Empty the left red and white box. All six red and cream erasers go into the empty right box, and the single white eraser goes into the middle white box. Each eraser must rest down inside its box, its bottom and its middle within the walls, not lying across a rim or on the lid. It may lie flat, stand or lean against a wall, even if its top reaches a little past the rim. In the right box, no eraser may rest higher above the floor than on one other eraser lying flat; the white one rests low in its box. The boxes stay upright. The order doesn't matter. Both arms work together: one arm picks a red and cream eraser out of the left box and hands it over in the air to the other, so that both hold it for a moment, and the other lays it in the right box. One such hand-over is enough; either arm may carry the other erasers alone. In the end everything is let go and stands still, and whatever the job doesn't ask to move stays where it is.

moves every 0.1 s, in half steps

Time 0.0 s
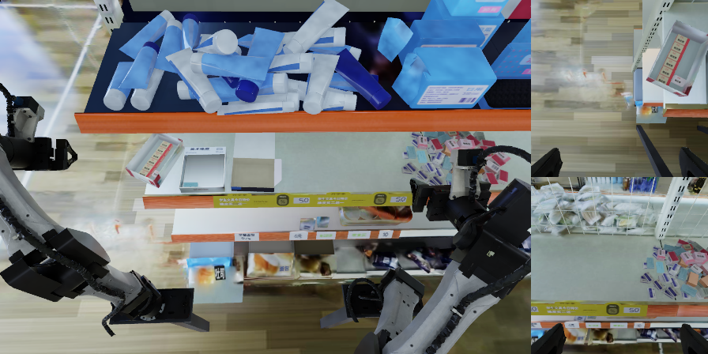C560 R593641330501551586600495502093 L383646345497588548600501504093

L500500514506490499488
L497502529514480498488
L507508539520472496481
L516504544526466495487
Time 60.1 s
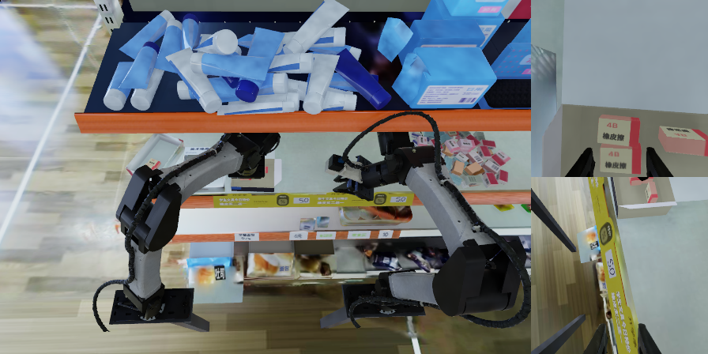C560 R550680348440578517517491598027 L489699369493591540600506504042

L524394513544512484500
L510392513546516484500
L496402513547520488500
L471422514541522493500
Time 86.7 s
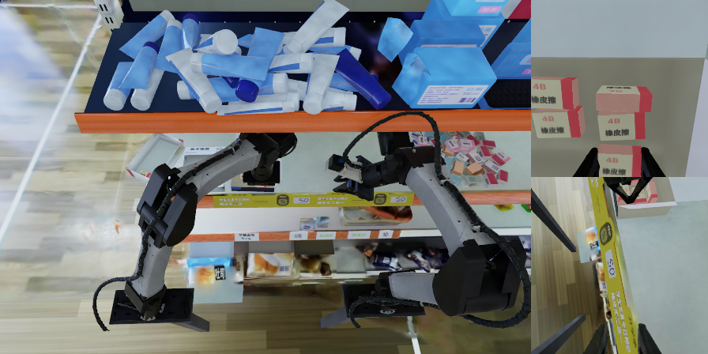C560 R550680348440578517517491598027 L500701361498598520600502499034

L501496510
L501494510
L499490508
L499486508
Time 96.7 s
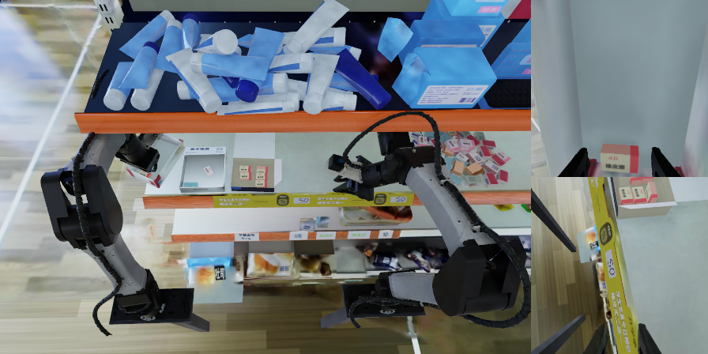C560 R550680348440578517517491598027 L413699372497599516592509462050

L497528488488498501500
L499526488490498499500
L499516490492498501500
L499506494
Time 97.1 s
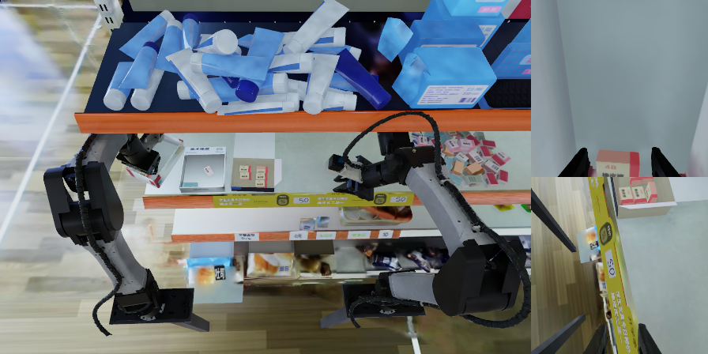C560 R550680348440578517517491598027 L413702371496599512592508462050

L499504494
L500502496
L502502498
hold
L500504496
L495506493
L495506493
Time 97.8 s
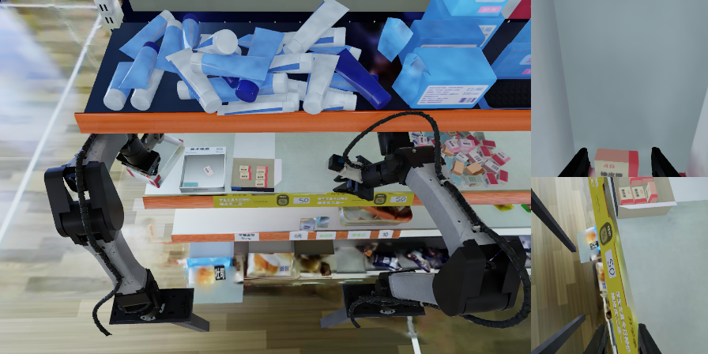C560 R550680348440578517517491598027 L413703370496599511592508462050

L495506493
L496502497
L496502499
L496500499
L496500499
hold
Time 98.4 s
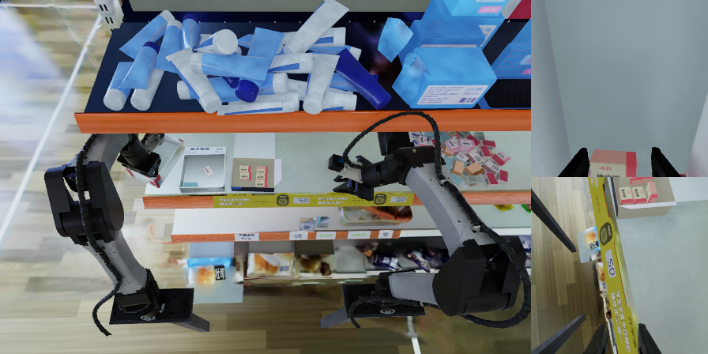C560 R550680348440578517517491598027 L413704369496599510592507462050

hold
L498496500
L498496500
L498494500
L498496500
L498496500
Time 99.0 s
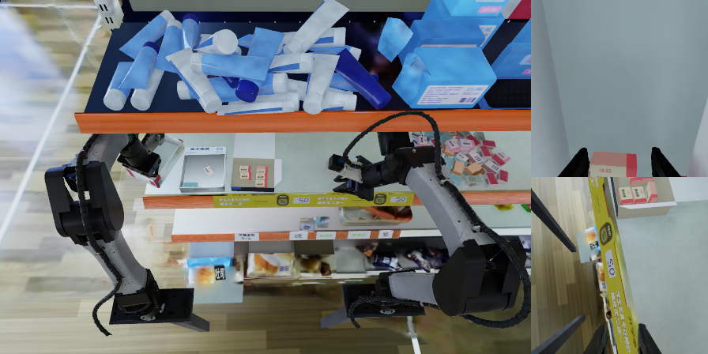C560 R550680348440578517517491598027 L413704369496599510592508462050

L498496500502500500462
L498496500502500500462
L498496500502500500479
L500496500502500500479
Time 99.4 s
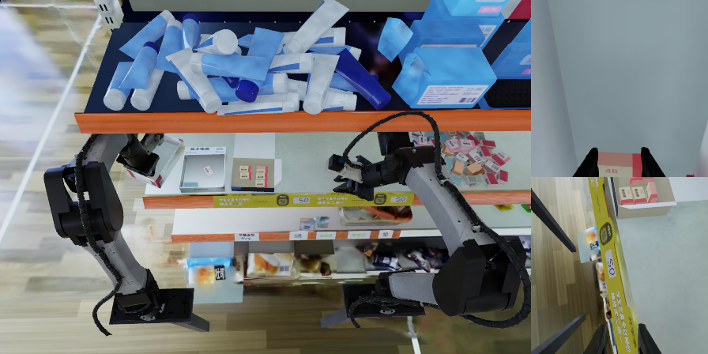C560 R550680348440578517517491598027 L412704369495599510592508462034

L500496500502500500479
L504484516510498499490
L506474530520498498490
L505458544536496498490
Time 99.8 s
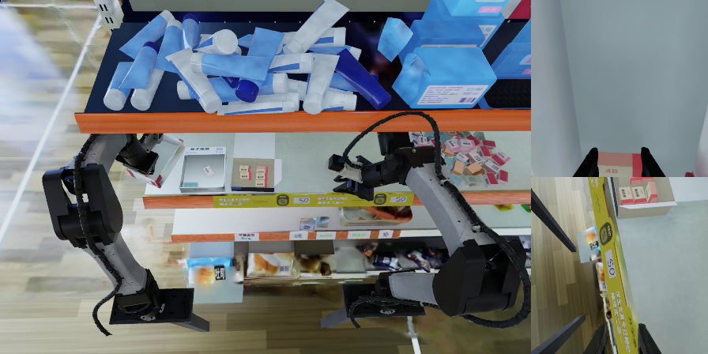C560 R550680348440578517517491598027 L412701371495599515592510462034

L506446552548494498490
L509440541554492497490
L510434535558488497490
L521434522556486493490
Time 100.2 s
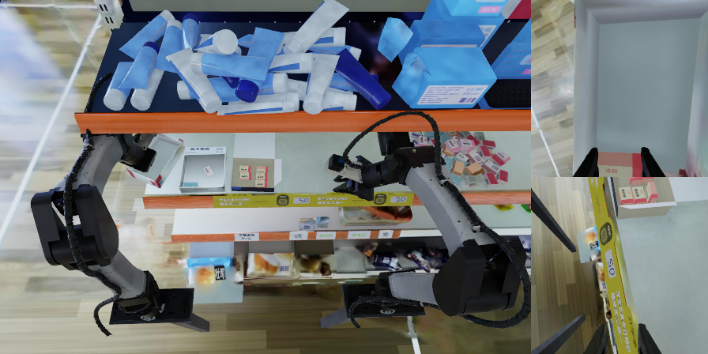C560 R550680348440578517517491598027 L413693372494592538593519469034

L532432514551484490490
L548428514547484486490
L564428514542484485490
L580442514536486481490
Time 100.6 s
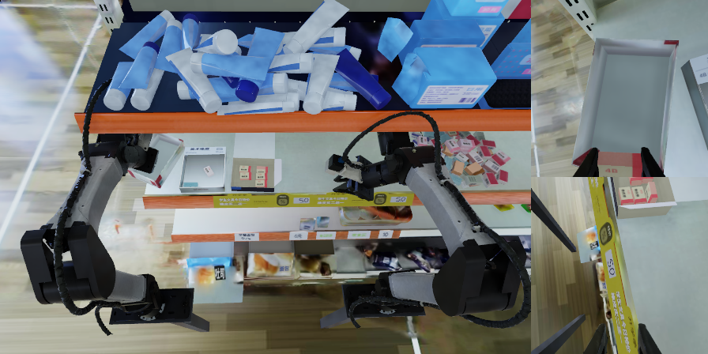C560 R550680348440578517517491598027 L420683371495582557596520479034

L586456510530484482490
L562472511522486485490
L562484509516484486490
L565488508514484484490
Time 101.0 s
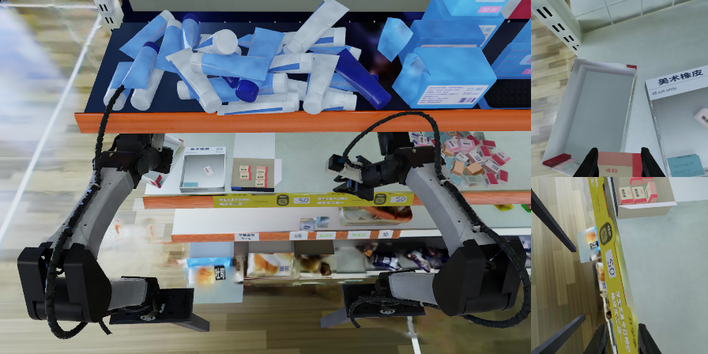C560 R550680348440578517517491598027 L432679370498577564597515484034

L569490506514486486490
L577490503512488484490
L575490503512486484490
L575490503512488484490
